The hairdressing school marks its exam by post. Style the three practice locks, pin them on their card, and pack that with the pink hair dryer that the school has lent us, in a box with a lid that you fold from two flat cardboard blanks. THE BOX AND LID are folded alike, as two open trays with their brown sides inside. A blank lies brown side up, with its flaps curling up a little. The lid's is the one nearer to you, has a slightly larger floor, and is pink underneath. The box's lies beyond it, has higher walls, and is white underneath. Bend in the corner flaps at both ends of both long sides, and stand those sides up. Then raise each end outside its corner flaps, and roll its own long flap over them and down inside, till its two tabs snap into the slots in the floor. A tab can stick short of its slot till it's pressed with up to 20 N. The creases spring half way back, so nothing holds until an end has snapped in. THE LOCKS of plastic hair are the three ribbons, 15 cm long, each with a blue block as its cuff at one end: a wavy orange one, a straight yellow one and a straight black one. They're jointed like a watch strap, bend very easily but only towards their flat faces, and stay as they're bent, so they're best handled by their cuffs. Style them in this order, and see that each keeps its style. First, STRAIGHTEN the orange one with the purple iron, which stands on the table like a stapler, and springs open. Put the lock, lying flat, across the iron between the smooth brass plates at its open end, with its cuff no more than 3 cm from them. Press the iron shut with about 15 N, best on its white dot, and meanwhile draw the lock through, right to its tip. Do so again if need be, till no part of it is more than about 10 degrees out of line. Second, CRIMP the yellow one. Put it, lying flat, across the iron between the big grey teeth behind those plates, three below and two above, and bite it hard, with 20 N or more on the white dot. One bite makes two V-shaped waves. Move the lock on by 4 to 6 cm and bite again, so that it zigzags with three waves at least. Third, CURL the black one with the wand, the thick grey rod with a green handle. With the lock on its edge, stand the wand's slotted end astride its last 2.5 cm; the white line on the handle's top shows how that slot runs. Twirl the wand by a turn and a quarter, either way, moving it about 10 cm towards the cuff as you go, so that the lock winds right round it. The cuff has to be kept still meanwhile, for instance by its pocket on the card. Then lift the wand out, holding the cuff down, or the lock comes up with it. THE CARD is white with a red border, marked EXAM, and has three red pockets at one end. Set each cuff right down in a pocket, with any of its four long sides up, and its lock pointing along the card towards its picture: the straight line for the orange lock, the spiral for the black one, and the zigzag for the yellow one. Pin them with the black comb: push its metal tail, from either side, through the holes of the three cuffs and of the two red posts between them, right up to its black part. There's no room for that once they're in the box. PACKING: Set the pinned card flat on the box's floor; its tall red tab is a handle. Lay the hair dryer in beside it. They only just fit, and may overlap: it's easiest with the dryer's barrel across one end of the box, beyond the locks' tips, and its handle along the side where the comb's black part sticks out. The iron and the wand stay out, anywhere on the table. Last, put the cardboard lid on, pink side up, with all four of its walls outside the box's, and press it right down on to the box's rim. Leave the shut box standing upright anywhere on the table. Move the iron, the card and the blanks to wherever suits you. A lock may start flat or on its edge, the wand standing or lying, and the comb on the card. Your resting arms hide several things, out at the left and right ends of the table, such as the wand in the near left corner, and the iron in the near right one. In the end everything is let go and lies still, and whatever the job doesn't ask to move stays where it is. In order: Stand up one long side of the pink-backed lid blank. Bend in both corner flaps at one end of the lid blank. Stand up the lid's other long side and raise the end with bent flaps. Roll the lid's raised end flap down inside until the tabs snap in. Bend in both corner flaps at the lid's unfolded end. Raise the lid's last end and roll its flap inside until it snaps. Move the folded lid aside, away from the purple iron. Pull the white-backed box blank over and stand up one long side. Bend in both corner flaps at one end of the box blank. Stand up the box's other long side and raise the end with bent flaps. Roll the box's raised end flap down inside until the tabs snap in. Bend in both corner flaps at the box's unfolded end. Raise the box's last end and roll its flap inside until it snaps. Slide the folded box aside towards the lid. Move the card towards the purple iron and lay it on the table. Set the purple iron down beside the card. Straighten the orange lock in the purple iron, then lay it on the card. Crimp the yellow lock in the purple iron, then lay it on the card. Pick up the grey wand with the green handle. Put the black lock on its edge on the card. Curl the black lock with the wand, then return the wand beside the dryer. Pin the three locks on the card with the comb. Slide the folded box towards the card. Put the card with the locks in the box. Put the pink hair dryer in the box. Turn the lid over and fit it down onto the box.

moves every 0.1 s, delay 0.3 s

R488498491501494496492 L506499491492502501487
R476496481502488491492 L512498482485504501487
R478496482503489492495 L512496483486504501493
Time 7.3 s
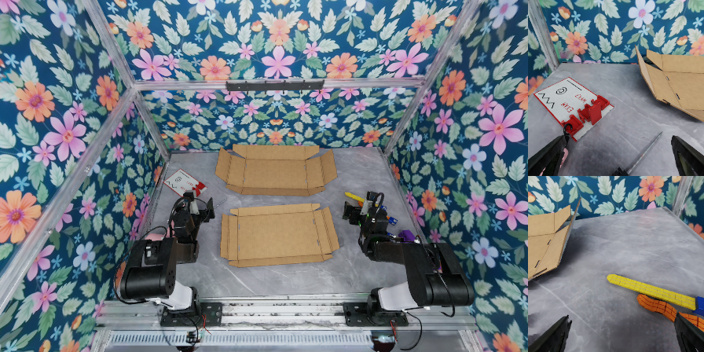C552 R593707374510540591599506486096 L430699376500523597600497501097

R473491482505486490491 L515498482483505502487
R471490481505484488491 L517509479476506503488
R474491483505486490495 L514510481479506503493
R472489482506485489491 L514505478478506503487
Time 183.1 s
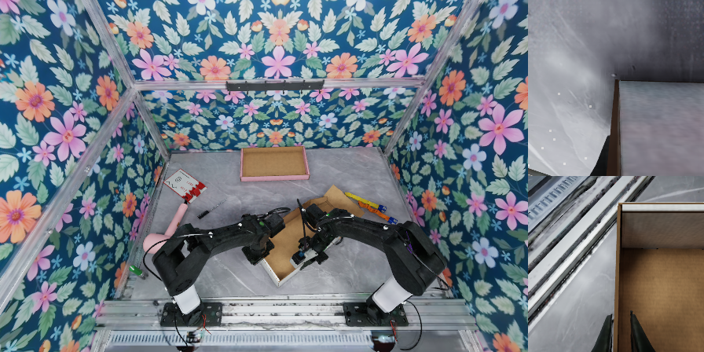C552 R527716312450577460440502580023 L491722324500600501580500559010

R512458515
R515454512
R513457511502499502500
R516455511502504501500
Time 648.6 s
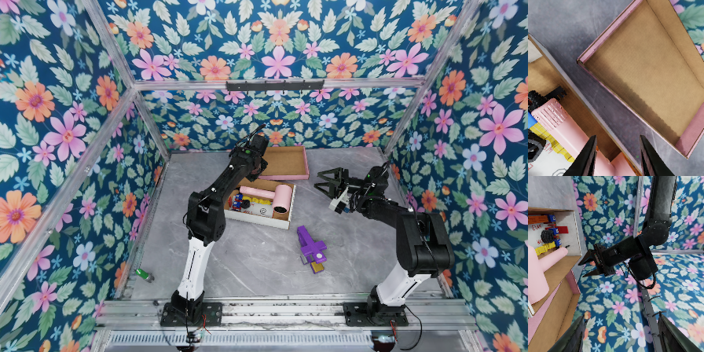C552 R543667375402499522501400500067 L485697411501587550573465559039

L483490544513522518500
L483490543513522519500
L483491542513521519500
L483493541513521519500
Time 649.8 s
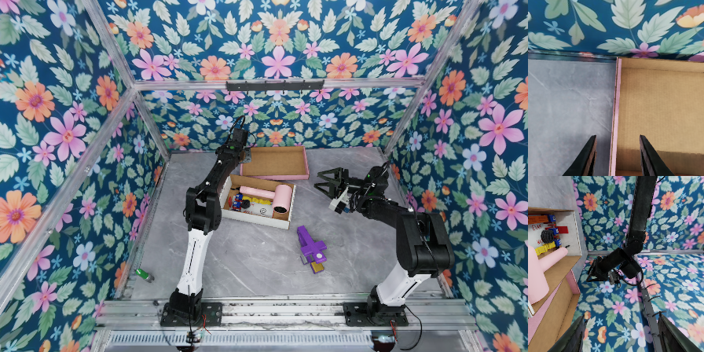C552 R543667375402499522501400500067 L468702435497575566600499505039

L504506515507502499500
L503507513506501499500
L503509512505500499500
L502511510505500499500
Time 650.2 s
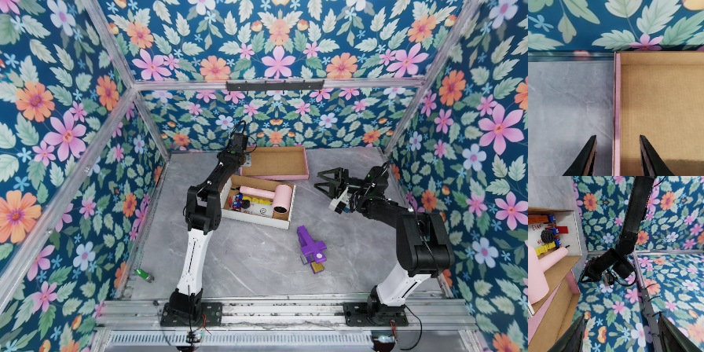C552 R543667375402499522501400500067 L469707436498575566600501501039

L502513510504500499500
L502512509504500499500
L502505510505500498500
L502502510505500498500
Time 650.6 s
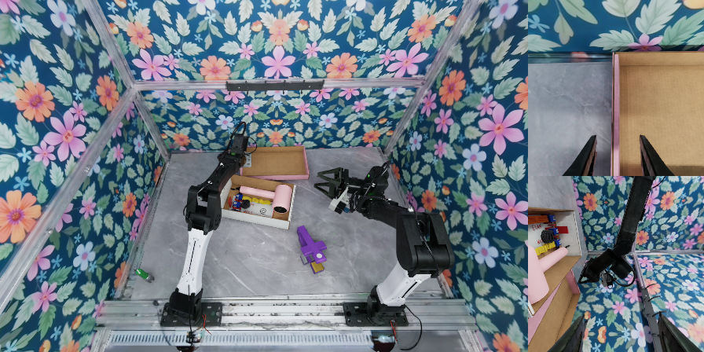C552 R543667375402499522501400500067 L469710436498575567600501501039

L502500510505500498500
L502498510505500499500
L502498510505500499500
L502499509505500499500
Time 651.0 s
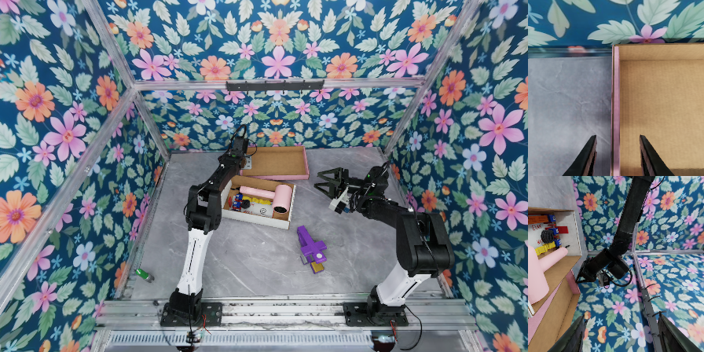C552 R543667375402499522501400500067 L469712437499574567600501501039

L502499509505500499500
L502499509505500499500
L502498509504500499500
L502498509504500499500
L502497509505500499500
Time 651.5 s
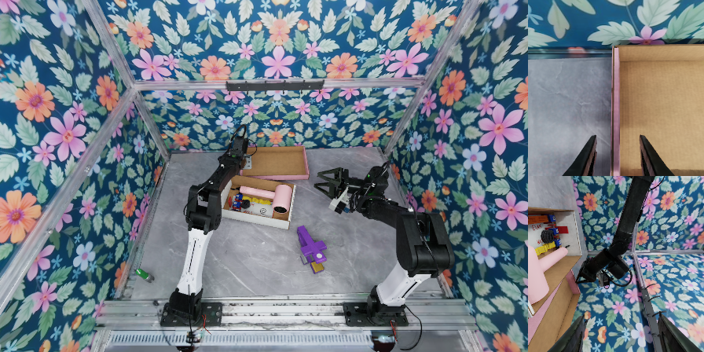C552 R543667375402499522501400500067 L469712437499574567600501501039

L502497509504500499500
L502498509504500499500
L500504514504499498500
L498509518505499498500
L497512520505499498500
L498511519505500499500
L501505519506500498500
L503498519507500498500
L504493518508500498500
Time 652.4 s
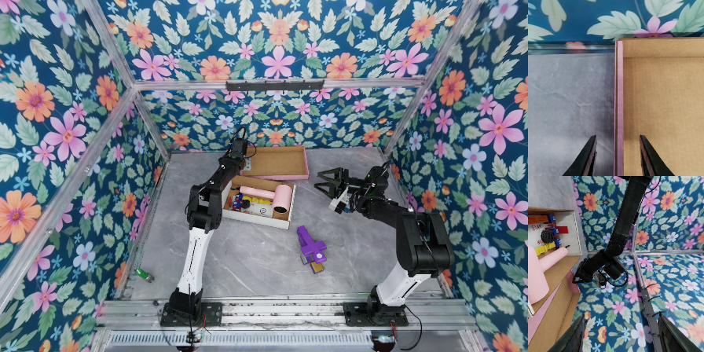C552 R543667375402499522501400500067 L467719438497576565600502502039

L504494517507500498500
L503497516507500498500
L503500517507500498500
L503503515506500498500
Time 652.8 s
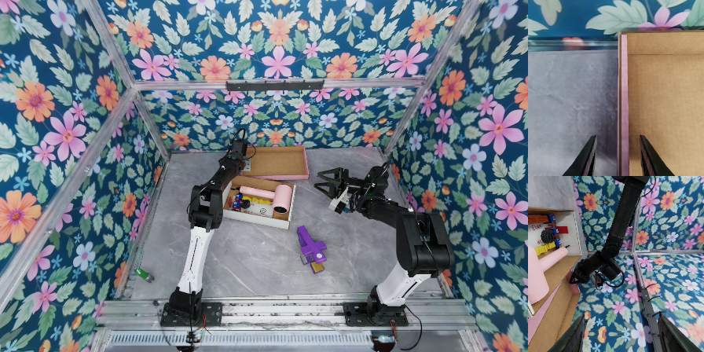C552 R543667375402499522501400500067 L467720440498575566600502502039

L503500515506500498500
L503496514506500498500
L503491514507500498500
L503490514507500498500
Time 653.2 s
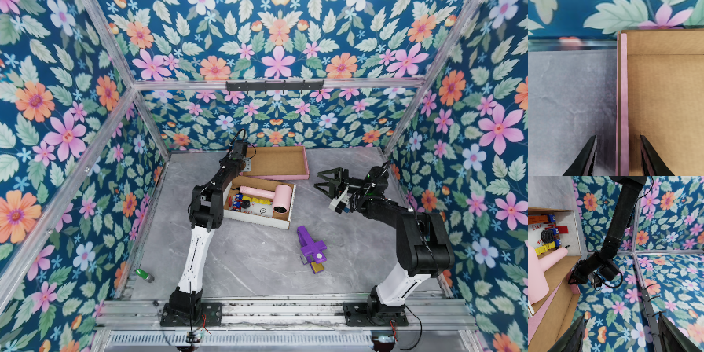C552 R543667375402499522501400500067 L467723440498576565600502502039

L502491513507500498500
L503490513507500498500
L503491513507500498500
L502491512506500498500
L503492512506500498500
L503491512506500498500
L502491512506500499500
L502491512506500499500
L502492512506500498500
L502492512506500498500
L502492512506500498500
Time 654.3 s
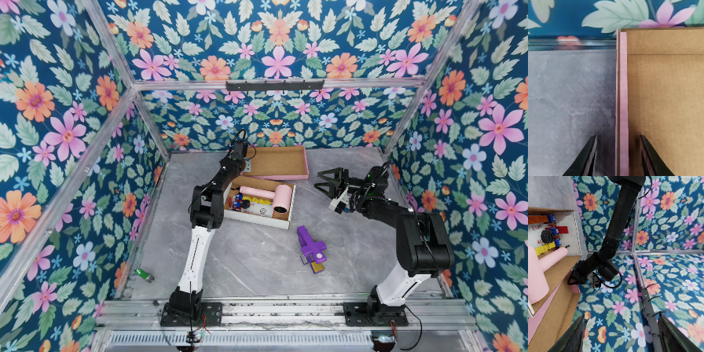C552 R543667375402499522501400500067 L467722441498575566600501502039

L503493512506500499500
L503493512506500499500
L503492512506500498500
L503493512506500498500
L503493511506500499500
L503493511506500498500
L503493511506500498500
L503493511506500499500
L504492514507500498500
L504491517509500497500
L504492514507500498500
L503493511505500499500
L502494509505500499500
L502495509504500499500
L502496508504500499500
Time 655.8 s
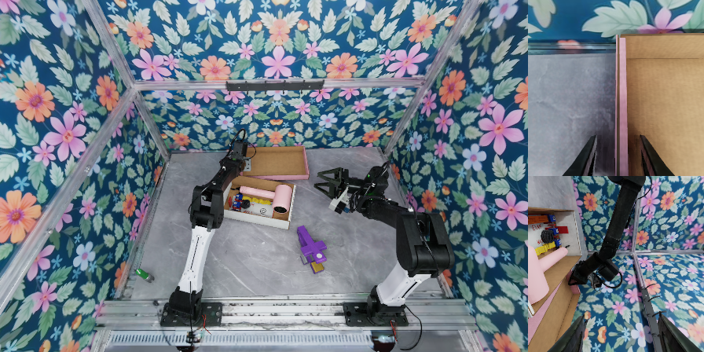C552 R543667375402499522501400500067 L467722442498574567600501501039

L502496508504500499500
L502496508504500499500
L502496508504500499500
L502496509504500499500
L502496508504500499500
L502496508504500499500
L501496506504500499500
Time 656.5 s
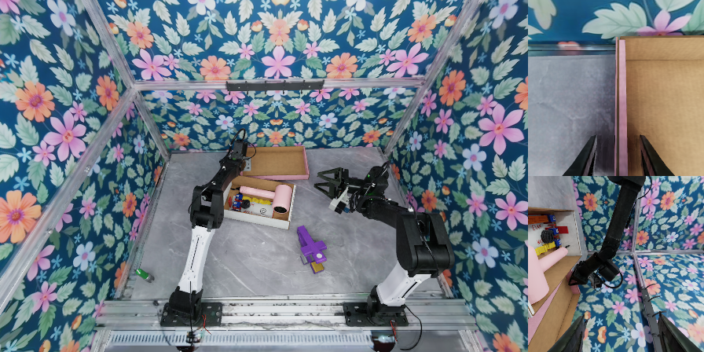C552 R543667375402499522501400500067 L467722442498574567600501501039

L502496506504500499500
L501496506503500499500
L501498505
L501498504
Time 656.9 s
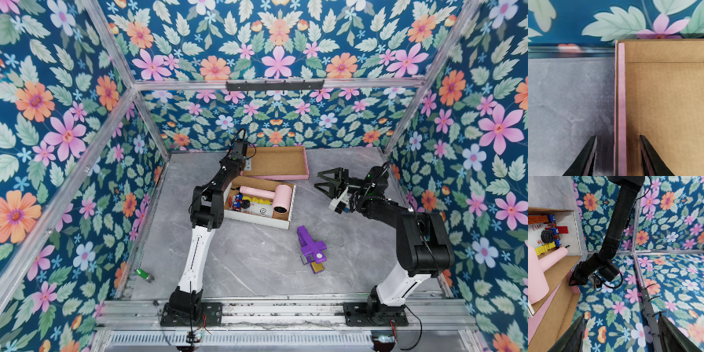C552 R543667375402499522501400500067 L467721443499573568600501501039

L501498504
L501498504
L501498504
L501498504
L501498504
L501498504
L501498504
L501498504
L501498503
L500498502
L500498502
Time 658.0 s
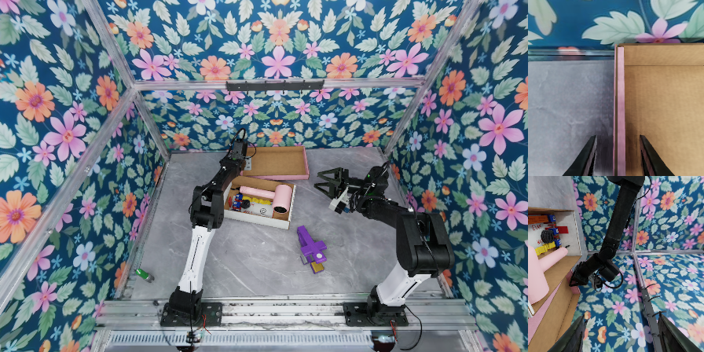C552 R543667375402499522501400500067 L468721443499573569600500501039

L500498501
L500498501
L500498501
hold
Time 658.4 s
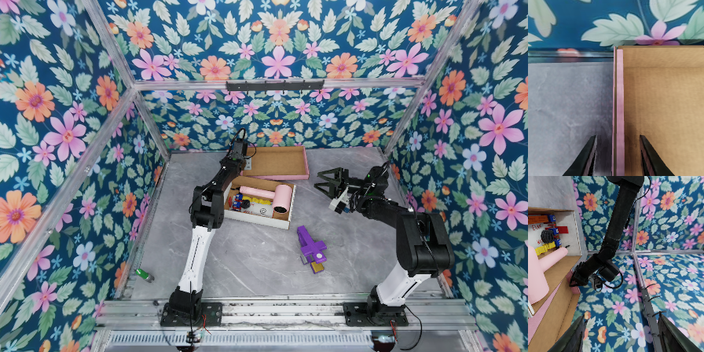C552 R543667375402499522501400500067 L468721444499572569600500501039

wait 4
L500499501501500500461
L500500501501500500461
L500500500500500500483
L500500500500500500490
L500501500500500500490
L499501500500500500490
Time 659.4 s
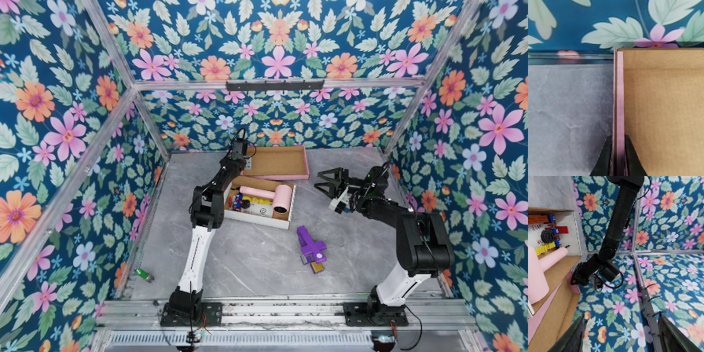C552 R543667375402499522501400500067 L468721444499572570600500501011

L500500500
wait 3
L500492500
L500483501
L500472501502500500490
L500464500
L499460497503500500490
L499450495504500500490
L499442495506500500490
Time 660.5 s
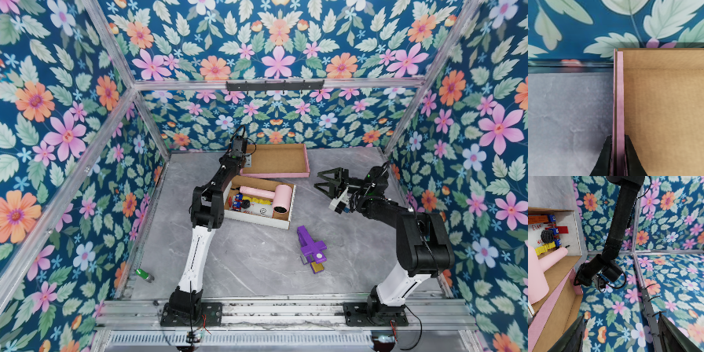C552 R543667375402499522501400500067 L468716445500571571600500501011

L499429495508499500490
L499418495510499500490
L499426497510499500490
L498427495510499500490
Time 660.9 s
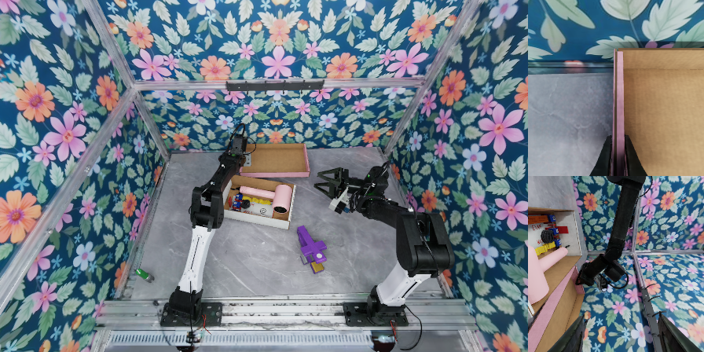C552 R543667375402499522501400500067 L468713444499572570600500500011

L493436483507501500490
L488441471504503500490
L488447469504503500490
L486445470505504499490
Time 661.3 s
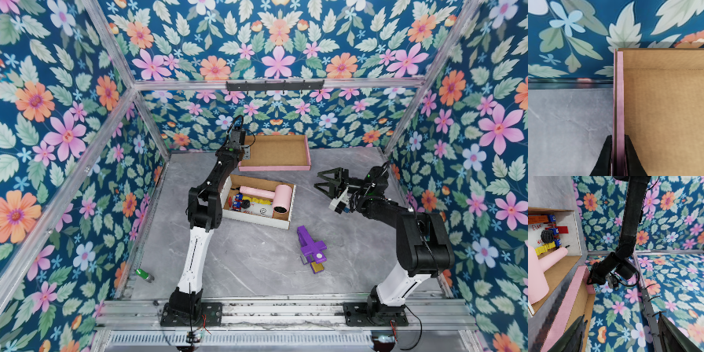C552 R543667375402499522501400500067 L467700444500567574600500500011

L486449469506505498490
L488458468504506499490
L488459466503506499490
L488456465504507498490
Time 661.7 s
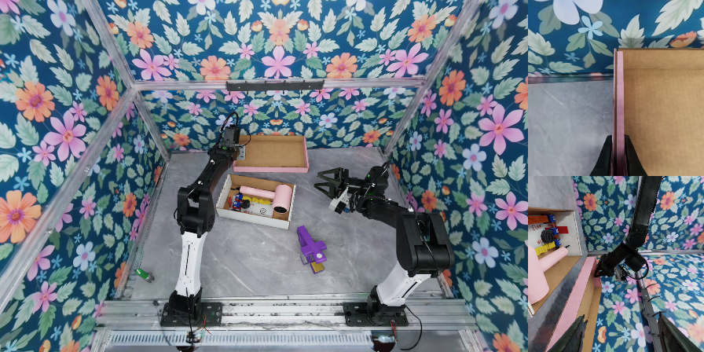C552 R543667375402499522501400500067 L462691434500569573600502498011

L490459466504506498490
L488459463503507498490
L488459462503507499490
L490465463502507499490
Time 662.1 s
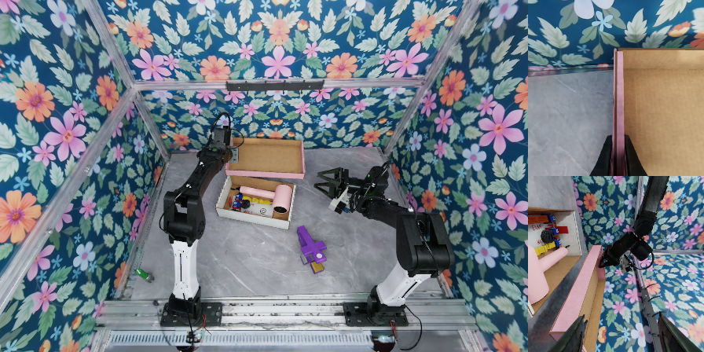C552 R543667375402499522501400500067 L456684423504570571600502493011

R495499501 L489468459500507499490
R489499501 L489469456499508499490
R487499502 L490474457498507499490
R486499503 L491475459498507499490
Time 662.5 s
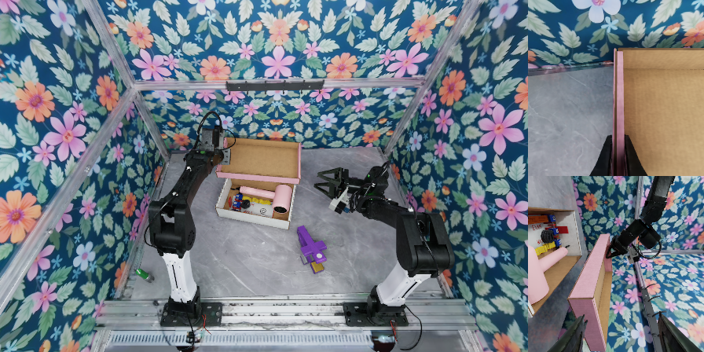C552 R543667375402499522501400500067 L451675414507569572599501488011

R487498505 L493478463499506499490
R489498506 L495483465498506499490
R491497506 L497486468498506499490
R492498506 L498487472498505499490
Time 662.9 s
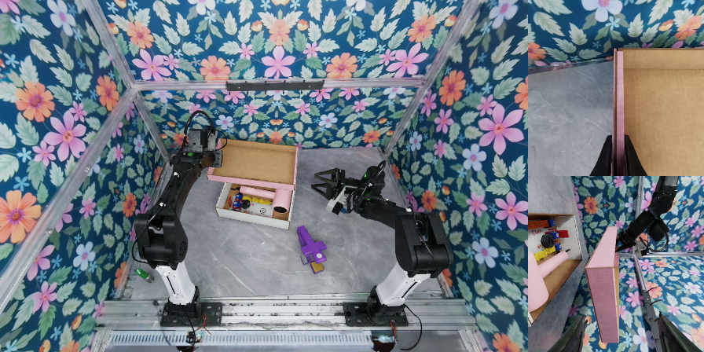C552 R539667374402499520501400501067 L446669406510570571599501484011

R494498506 L500488475499504499490
R492497506 L502490479499503499490
R491498506 L503491482500503499490
R489498507 L503492485
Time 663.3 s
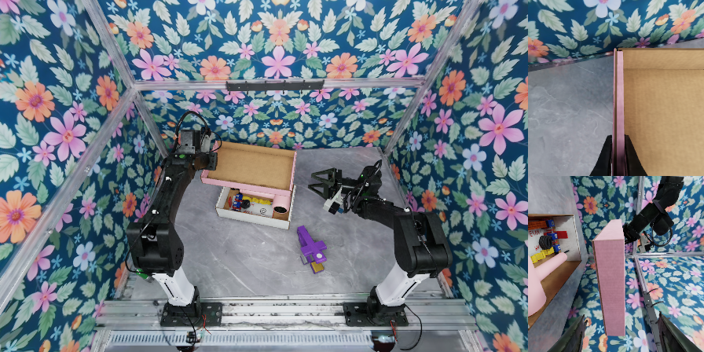C552 R537667374402499521501400501067 L444667402512571569598501482011

R489498507 L503492486
R490499507 L503491487
R493501507 L503490487
R495502506 L503490487
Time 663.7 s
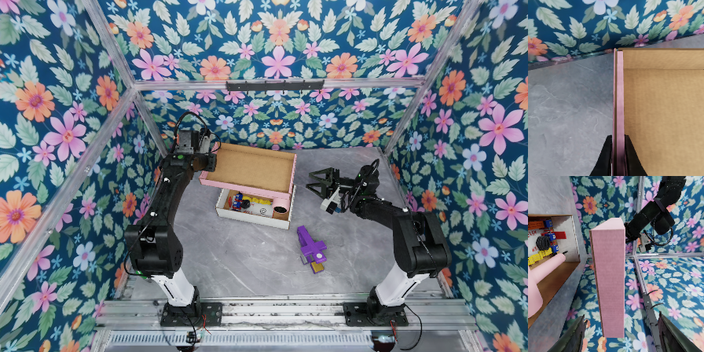C552 R534667374402499521501400501067 L444668400513572568598502480011

R497502506 L503490487
R497501506 L503490487
R497501506 L503490487
R497501506 L502490490
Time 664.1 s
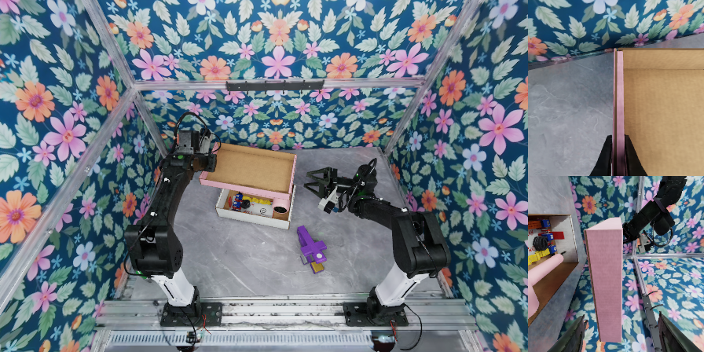C552 R533666375402499521501400501067 L444668400513572568598502480011

R497501505 L502493494
R497502505 L501499498
R497502505 L500504499
R497502505 L500504499
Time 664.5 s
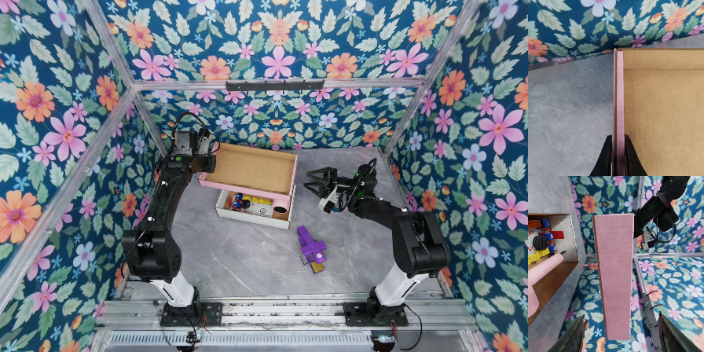C552 R533666375402499521501400501067 L445664397514570570598501479011

R497502505 L500504500
R498502505 L500504500
R498502505 L500504500
R499502504 L500504500
R499501503 L500504500
R499501502 L500504500
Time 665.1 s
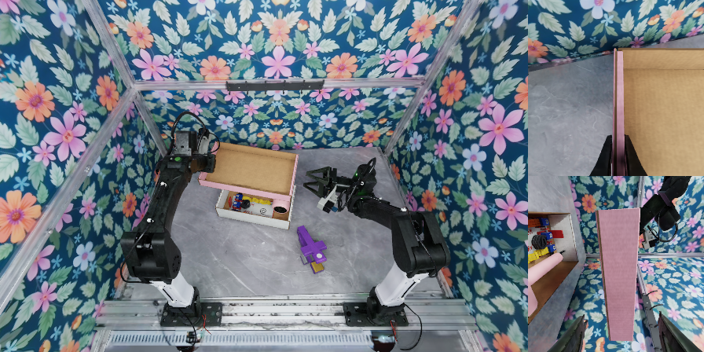C552 R533666376402499522501400500067 L445664397514570570598501479011

R499501502 L500504500
R499501502 L500503500
R499501502 L500502500
R499501502
R500501502
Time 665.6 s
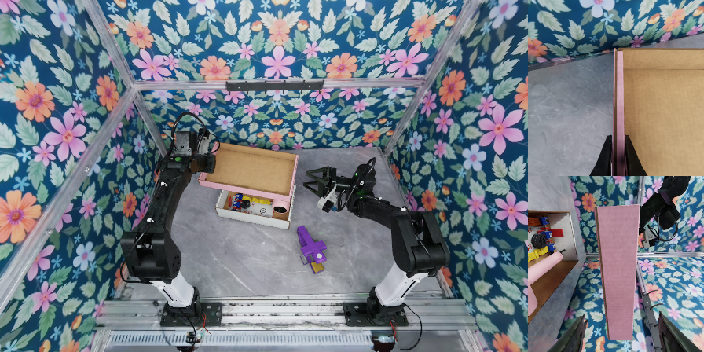C552 R533666376402499522501400500067 L445665397514571569598501479011

hold
hold
hold
hold
R491501502
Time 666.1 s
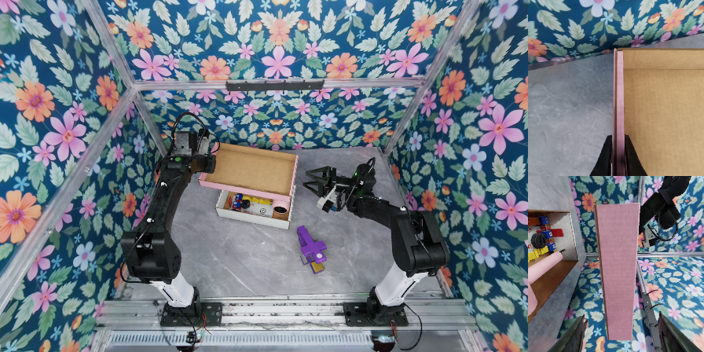C552 R533667376402499522501400500067 L445665397514571569598501479011

R484501504
R484501503
R486501504
R489500504
R489499504
R492500503
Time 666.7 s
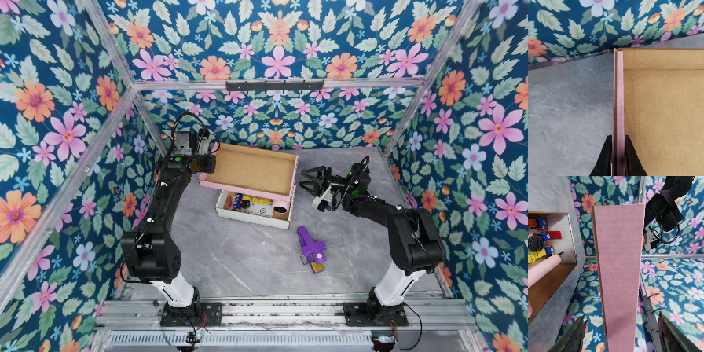C552 R528667377402499521501400500067 L445665397514571569598501479011

R494500503
R494501503
R492500502
R490500502
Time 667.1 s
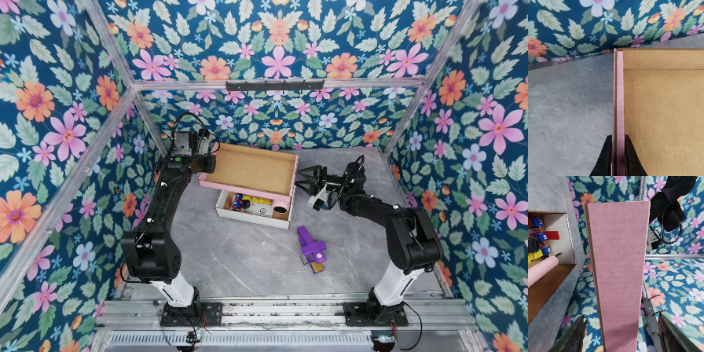C552 R525667378402499522501400500067 L445665397514571569598501479011

R492500502
R496500502
hold
hold
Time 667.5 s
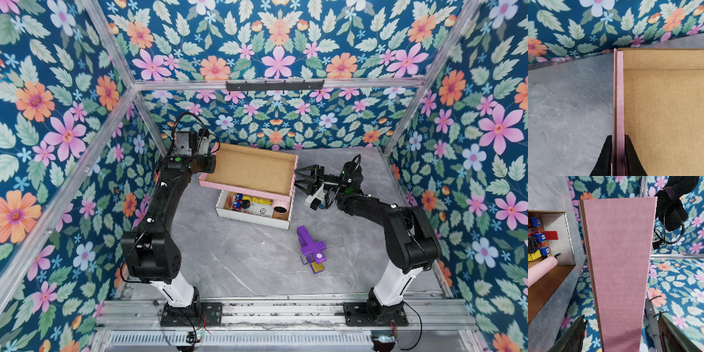C552 R522667378402499522501400500067 L445665397514571569598501479011

hold
R500500500500500500494
R500500500500500500494
R500500500500500500488
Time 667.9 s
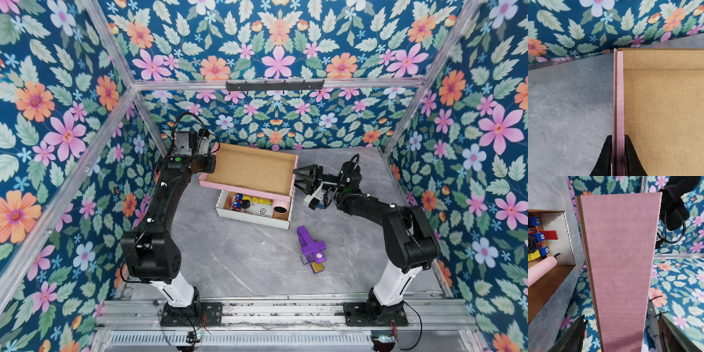C552 R522667379403499522501400501066 L445665397514571569598501479011

R500500500500500500488
R500500500500500500488
R500500500500500500488
R500500500500500500488
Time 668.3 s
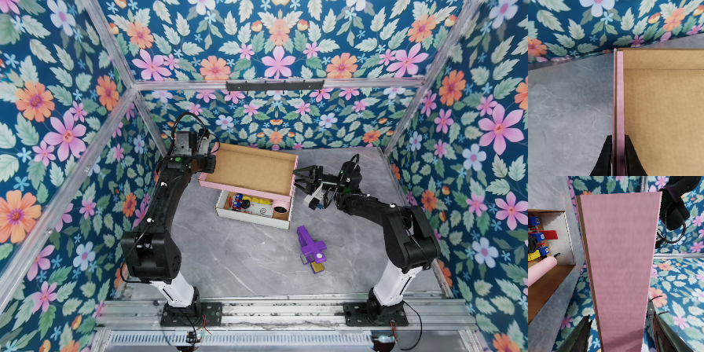C552 R522667379403499522501400501050 L445665397514571569598501479011

R500500500500500500488
R500499500500500501488
R500499500500500501494
R500499500500500501494
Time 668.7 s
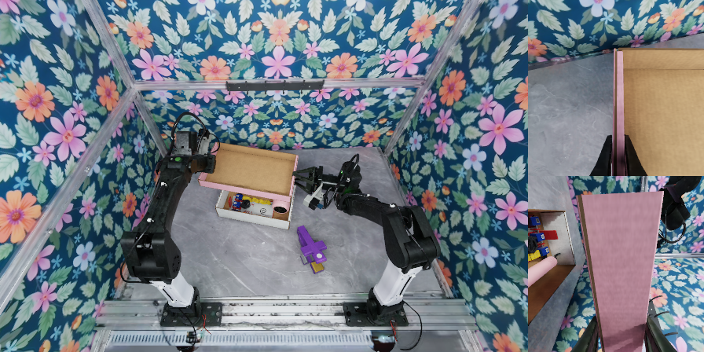C552 R522667379403500522501400501040 L445665397515571569598500479011

R500499500500500500494
R500499499500500500504
hold
hold
